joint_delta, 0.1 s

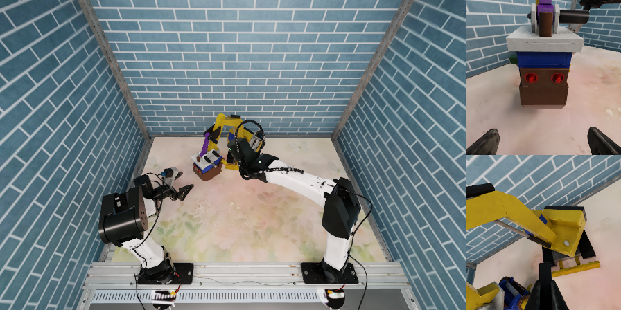R joints 49 109 94 -23 42 59, 428 6 248, 88 -1 -47, -25 -85 -46, 12. L joints 20 97 27 45 67 21, 353 268 120, 64 -75 -16, -75 -66 4, 89. Camera -130 62 874, 64 -1 -77, 0 -100 1

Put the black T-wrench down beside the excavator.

R457560592427434377489 L500486501488501511501
